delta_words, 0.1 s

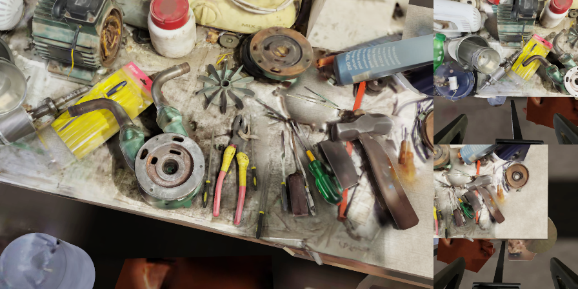R 350 494 130, 11 89 44, 97 -1 -22, 94. L -346 478 286, 9 87 48, 98 0 -20, 94. Camera 806, 0 93 38, 100 0 0

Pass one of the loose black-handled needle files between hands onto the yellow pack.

R left 9 down 5 away 2 tipaway 0 close 40 L right 1 down 4 away 3 cw 2 close 40
